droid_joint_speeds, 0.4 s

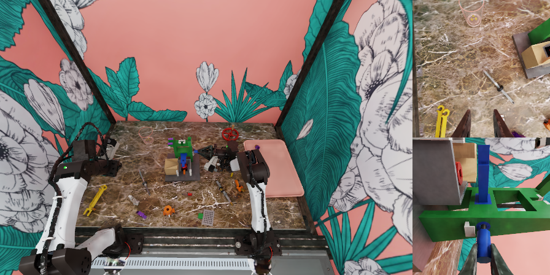R joints 14 136 67 69 -71 -90, 432 -35 97, 10 100 1, 0 -1 100, 16. L joints 11 61 65 -60 12 18, 270 323 221, 57 -10 -82, -18 -98 0, 28. Camera -122 -60 910, 63 -1 -78, 1 -100 2

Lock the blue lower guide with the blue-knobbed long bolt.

[0.05, 0.01, 0.02, -0.02, 0.06, 0.00, 1.00, 0.00, 0.00, 0.00, 0.00, 0.00, 0.00, 0.70]
